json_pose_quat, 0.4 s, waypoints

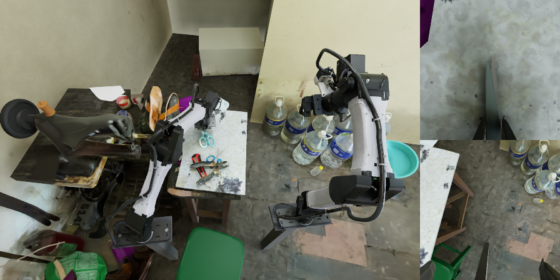R 275 -347 326, 49 2 -87, 1 -100 -1, 92. L 486 37 22, 35 4 -93, 2 -100 -3, 13. Camera -200 50 905, 56 -3 -83, -10 -99 -3
{"right": {"position": [0.275, -0.347, 0.326], "rotation": [0.008, -0.968, -0.003, -0.252], "gripper": 0.092}, "left": {"position": [0.486, 0.037, 0.022], "rotation": [0.016, -0.983, -0.008, -0.180], "gripper": 0.013}}

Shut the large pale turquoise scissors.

{"right": {"position": [0.275, -0.347, 0.327]}, "left": {"position": [0.486, 0.037, 0.030], "rotation": [0.020, -0.984, -0.007, -0.178], "gripper": 0.000}}
